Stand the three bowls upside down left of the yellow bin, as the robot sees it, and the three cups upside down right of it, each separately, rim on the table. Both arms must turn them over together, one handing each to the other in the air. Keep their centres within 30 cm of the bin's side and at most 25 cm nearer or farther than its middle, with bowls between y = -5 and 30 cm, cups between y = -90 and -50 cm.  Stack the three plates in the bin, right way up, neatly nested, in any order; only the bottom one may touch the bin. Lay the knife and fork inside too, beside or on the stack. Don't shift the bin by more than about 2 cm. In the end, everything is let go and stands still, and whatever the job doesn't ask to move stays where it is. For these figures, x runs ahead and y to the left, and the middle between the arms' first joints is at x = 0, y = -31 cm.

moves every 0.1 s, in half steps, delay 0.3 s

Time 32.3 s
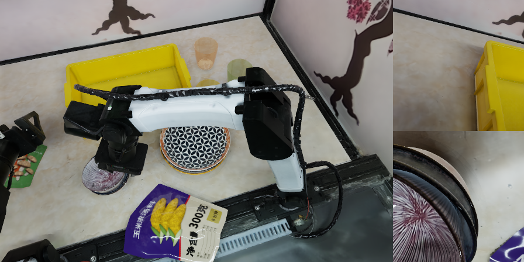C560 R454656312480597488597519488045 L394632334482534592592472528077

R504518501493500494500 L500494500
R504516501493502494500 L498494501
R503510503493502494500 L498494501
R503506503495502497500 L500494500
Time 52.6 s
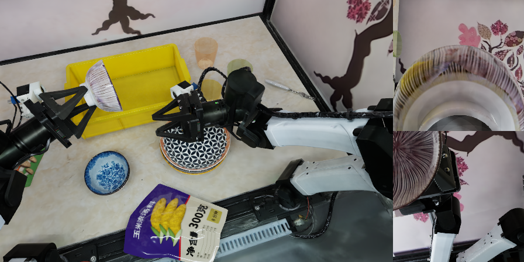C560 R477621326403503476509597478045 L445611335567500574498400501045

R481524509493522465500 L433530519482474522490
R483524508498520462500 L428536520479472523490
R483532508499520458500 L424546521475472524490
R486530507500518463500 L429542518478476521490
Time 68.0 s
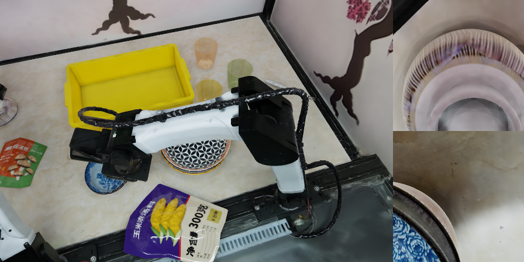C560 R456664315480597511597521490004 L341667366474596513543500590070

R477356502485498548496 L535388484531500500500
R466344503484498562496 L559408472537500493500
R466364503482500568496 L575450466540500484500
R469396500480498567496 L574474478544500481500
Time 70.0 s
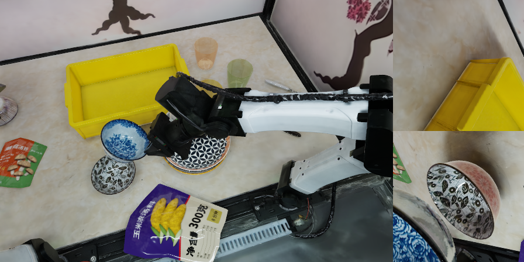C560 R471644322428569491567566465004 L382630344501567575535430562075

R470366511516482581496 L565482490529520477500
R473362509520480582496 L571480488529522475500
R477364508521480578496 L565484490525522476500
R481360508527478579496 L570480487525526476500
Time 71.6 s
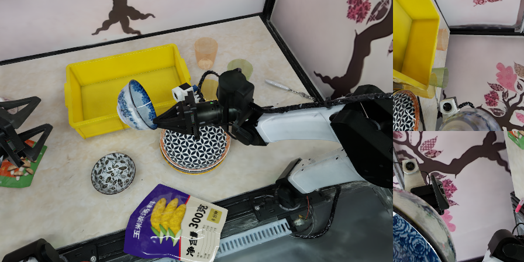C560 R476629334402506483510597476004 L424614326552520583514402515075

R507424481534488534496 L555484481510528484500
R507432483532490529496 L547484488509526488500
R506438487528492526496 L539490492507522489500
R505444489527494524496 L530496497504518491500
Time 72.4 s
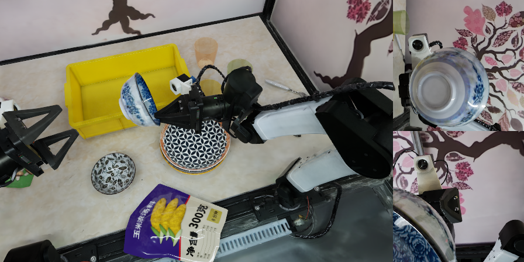C560 R478623333403496476500599485004 L442606317573503568503400501075

R502448492525496523496 L518504503503510497500
R502448492525496523496 L518504503503510497500
R502448492525496523496 L515506504503508497500
R502446492525496523496 L506508510502506499500
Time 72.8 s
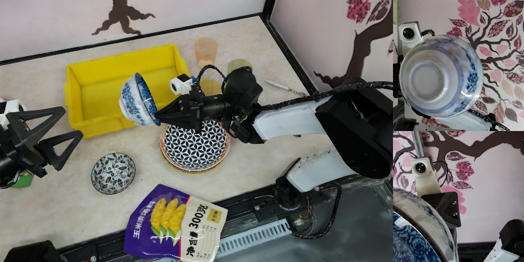C560 R478623333403496475499599485004 L445605316576500565501400500075

R502446492525496523496 L501512513
R504448493525496521496 L500512515
R504448493525496521496 L501512513
R502448492525496521496 L501514513
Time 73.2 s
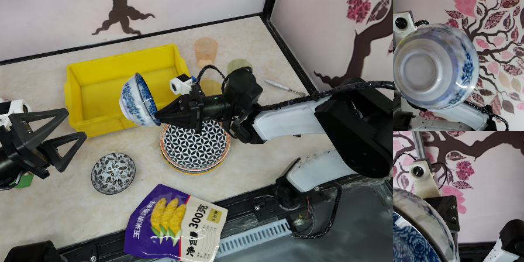C560 R478623333403495475499599485004 L447604314578499562499400498075

R502448492525496521496 L500514515
R502448492525496521496 L503514513
R502448492525496521496 L501514513
R502448492525496521496 L500514515
R502448492523496521496 L500514515
R502450494523496521496 L500514515
R501454496520498518496 L500514515
R501460498518498517496 L500514515
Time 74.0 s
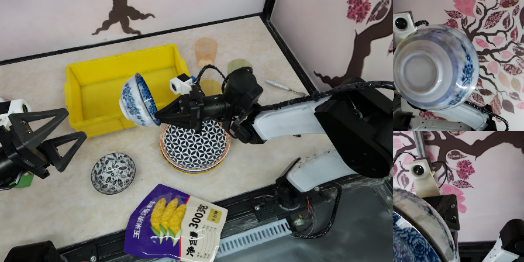C560 R478622333403495475498599486004 L447604314578498562500400498075

R500464500515500514496 L500514515
R500464500515500514496 L500514515
R500468500513500512496 L500514515
R500468500513500512496 L501512513
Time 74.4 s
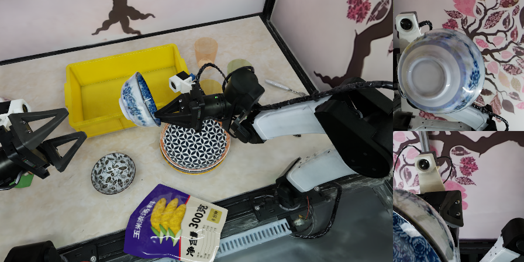C560 R478620332404493473496599489004 L447604314578498562500400498075

R500468500513500512496 L499510510
R500468500513500512496 L500510508
R500468500513500512496 L500510506
R500470500511500511496 L501506504
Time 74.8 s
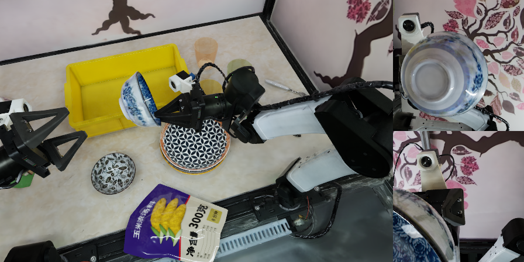C560 R478620332404493473495599490004 L447604315578498562500400498075

R500472500510500511496 L501506504
R500474500510500511496 L501506504
R500474500510500511496 L501506504
R500476500508500508496 L501506504
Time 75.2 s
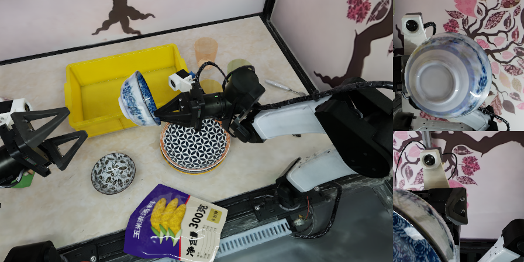C560 R478619332404492473494599491004 L447605315579498562499400498075

R500478500508500508496 L501506504
R500478500506500508496 L501506504
R500478500506500508496 L501504504
R499478502506500508496
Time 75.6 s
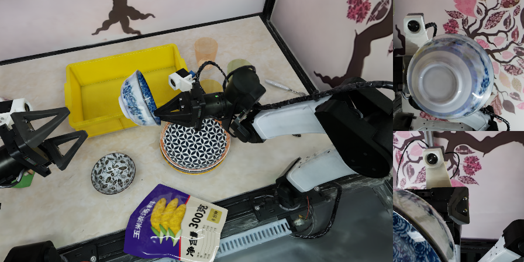C560 R478619332404491473493599492004 L447605315579498562499400498075

R499478502508500508496
R500478500508500508496
R500480500506500508496
R499480502506500508496 L518500511502508494500
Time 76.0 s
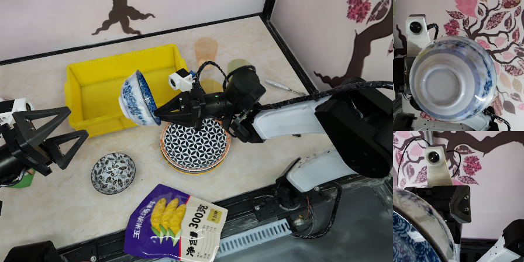C560 R478619332404491473493599492004 L447605316579498562499400498075

R499480502506500508496 L532502521503514490500
R499480502506500508496 L552502539506522485500
R499480502506500508496 L554492545510524484500
R499480502506500508496 L539480539514516485500
R499480502506500508496 L532466529520508487500
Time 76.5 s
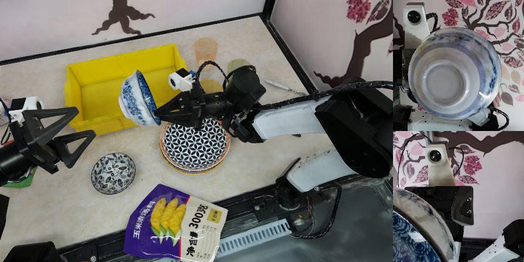C560 R478618332404491473493599493004 L451607317584497555497400500075

R499482502507500506496 L530460518522504487500
R499482502505500505496 L533462517521504489500
R499482502505500505496 L522474520513500491500
R499482504505500505496 L513474520512496493500
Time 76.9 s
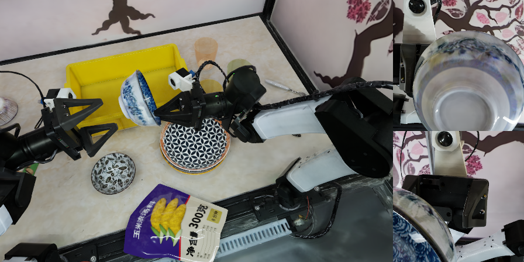C560 R478618332404491473493599493004 L459610324590493544490401503075

R499482504505500505496 L510470517512494495500
R499482504505502505496 L512470516510494494500
R499484504505502505496 L512472518507492496500
R499484502505502505496 L512470518507492496500
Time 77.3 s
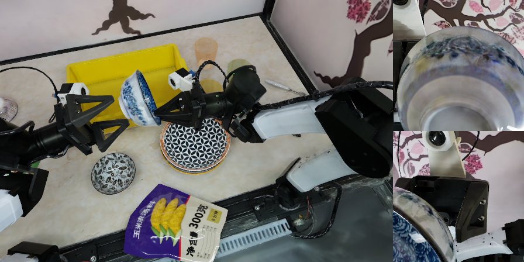C560 R478618332404491472492599493004 L464610325591489539488401500075

R499484504505502505496 L511470520509492496500
R499484504505502505496 L505470520509492496500
R499484504505502505496 L501472519509490498500
R499484502505502505496 L496472515509490498500
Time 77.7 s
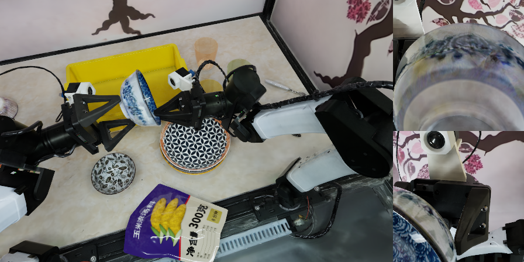C560 R478618332404491472492599494004 L468610325592488538487401501075

R499484502505502505496 L496472514509492498500
R499486502505502505496 L496472514509492498500
R499486502505502505496 L497472512509492498500
R499486504505502505496 L496472514509492498500
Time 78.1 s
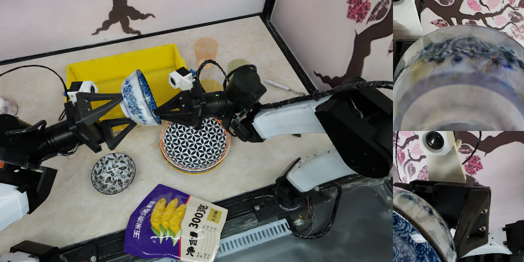C560 R478618332404491473492599494004 L468610326591487539486401500075

R499486504505502505496 L497472512509492498500
R499486504505502505496 L497472512509492498500
R499486502505502505496 L497472512509492498500
R499486502505502505496 L497474512509494498500
R499486502505502505496 L495474511509494498500
R499486502505502505496 L495474511509494498500
R499486502505502505496 L495474511509494498500
R499488502503502505496 L497474512509494498500
R499488502 L497476512506494500500
R499492502 L496478509506494500500
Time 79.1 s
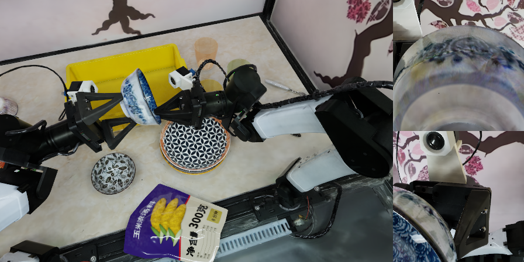C560 R478618332404491473492599494004 L469610326591487539486401500075

L496484509504494499500
L496486509504494499500
L496486509504494499500
L496486509504494499500
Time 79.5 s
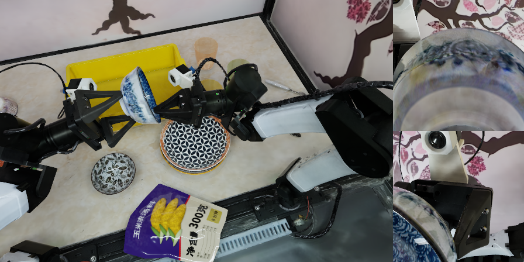C560 R478616332404489473490599496004 L469608327591486539486401498075

L496486509504494499500
L496486509504494499500
L496488507504494499500
L497492505
L498496501
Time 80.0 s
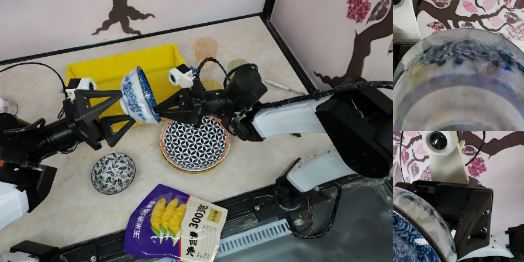C560 R478616333404489473490599496004 L468608327591486540485401498075

hold
hold
L501498498500500500460
L501498498500500500460
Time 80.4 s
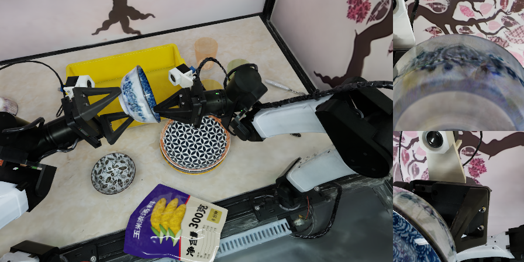C560 R478616333404489474490599496004 L468607328590485541485401496075

L501498498500500500460
R498506491 L503498497499502502460
R498506491 L503500497499502502460
R498506491 L503500497499502502460
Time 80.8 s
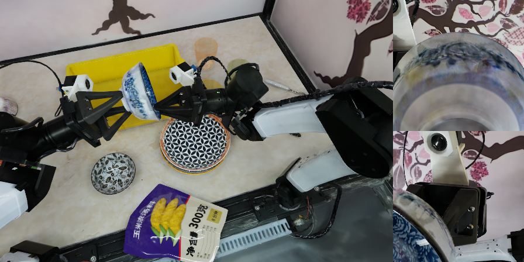C560 R478615334404488475489599496004 L468606329589485542485401496045

R498506491 L503500497
R498506491 L503500495
R498506491 L503500495
R500506492 L503500497
R500508494 L503500497
R500508494 L503500497
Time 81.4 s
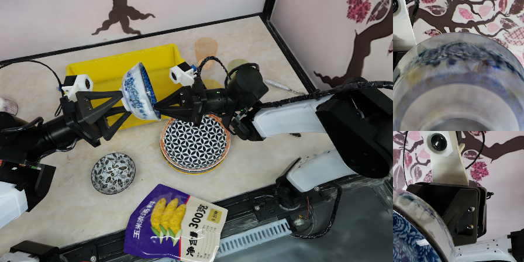C560 R478615334404488475489599496004 L468606328589485542485401496045

R500508494 L503500497
R500508494 L503500497
R500508494 L503500497
R500508494 L503500497
R500508494
R500508494
R499508496
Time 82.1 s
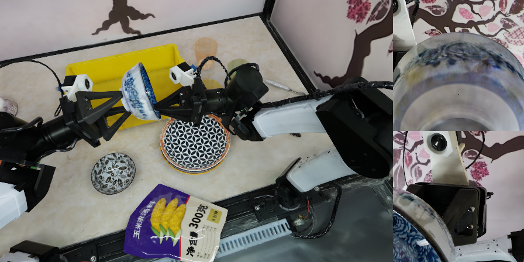C560 R478615334404488475488599496004 L468606328589485542485401495045

R499508496
R499508496499496498524
R501508496499496498524
R501508498499498498518
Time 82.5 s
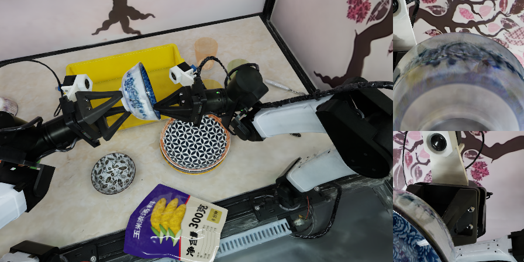C560 R478615334404488475488599496004 L467606328589485542486401496045

R503506511 L501492496
R526510519 L476490498
R547516525497504497500 L451492499506498500490
R537524516487510488518 L429500512501486504490
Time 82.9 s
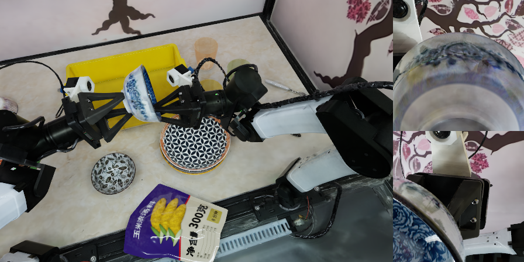C560 R478615331405488471489599496027 L468608328590487542487401499045

R517536505475514479518 L418508522497474510490
R503532497475510479510 L446508510496480509490
R483548502468518471500 L446516517493476513490
R469566508461524461500 L441520528490470516490
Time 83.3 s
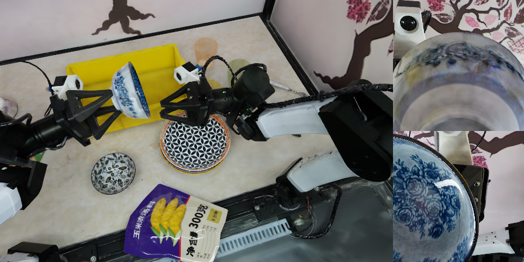C560 R482615332405489472489599496040 L460608331588489547488401499045

R472562513466522464500 L450514526493474513490
R471560517471526461500 L440516532492468516490
R465556522474530456500 L433522536491464520490
R473544518481524464500 L443514528493470517490
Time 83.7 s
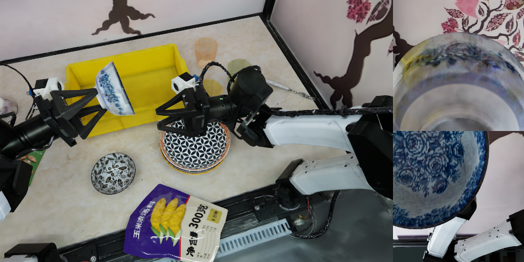C560 R480617326404495473499599486045 L451611334582497558494400503045

R473546518484526459500 L436516531490466522490
R473556518486528451500 L432520532487466526490
R467558508490524444500 L418520538484464531490
R469558508493524440500 L410526542480462536490
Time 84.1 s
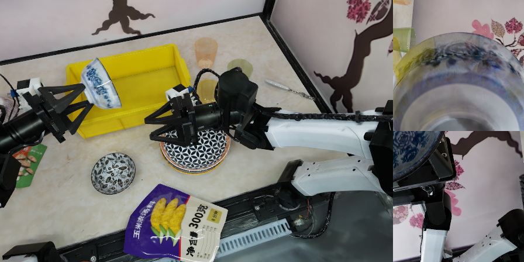C560 R475621324403507479513596476045 L443614339571507570501400509045

R472568511498524435500 L412538543475466539490
R475580510501522432500 L413546539471468540490
R481584509506518429500 L414548537469470539490
R485582510512516431500 L412544535468472541490
